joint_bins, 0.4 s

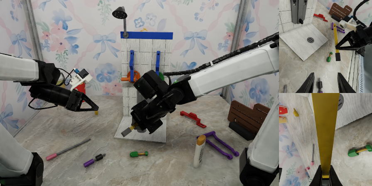R joints 60 82 52 -18 11 96, 213 17 127, 48 47 -74, -46 -59 -67, 12. L joints 2 69 49 -50 60 38, 235 168 189, 19 -86 -48, -80 -42 43, 40. Camera -317 18 484, 92 -2 -40, -2 -100 1

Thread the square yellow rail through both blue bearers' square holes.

129 134 128 151 138 123 1 122 128 122 144 128 118 111
